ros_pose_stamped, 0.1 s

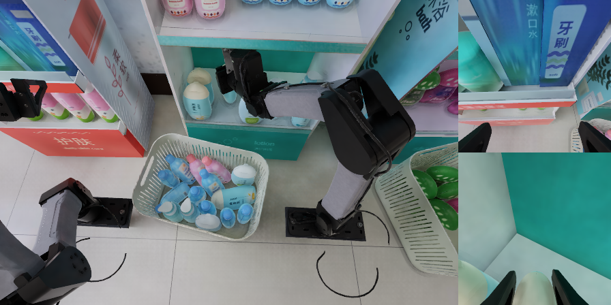R 420 -25 330, 80 42 -43, 48 -88 3, 40. L 187 363 516, 85 1 -53, 1 -100 -1, 92. Camera -99 -64 905, 39 2 -92, 5 -100 0
right_pose: {position: {x: 0.4202, y: -0.0250, z: 0.3298}, orientation: {x: -0.817, y: -0.217, z: -0.521, w: 0.119}}
right_gripper: {position: 0.0404}
left_pose: {position: {x: 0.1873, y: 0.3625, z: 0.5159}, orientation: {x: -0.875, y: -0.001, z: -0.485, w: 0.005}}
left_gripper: {position: 0.0920}

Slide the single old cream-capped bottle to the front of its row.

right_pose: {position: {x: 0.4343, y: -0.0266, z: 0.3679}, orientation: {x: -0.752, y: -0.173, z: -0.628, w: 0.102}}
right_gripper: {position: 0.0000}
left_pose: {position: {x: 0.1873, y: 0.3625, z: 0.5160}, orientation: {x: -0.875, y: -0.001, z: -0.485, w: 0.005}}
